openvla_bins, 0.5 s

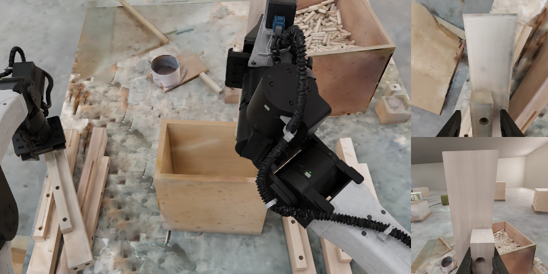R 88 -152 566, 14 -88 46, 99 13 -6, 19. L -360 36 958, -8 47 88, 93 -29 24, 45. Camera 882, 0 -60 -80

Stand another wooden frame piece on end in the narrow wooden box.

128 147 156 128 128 127 0 129 115 110 131 128 129 0
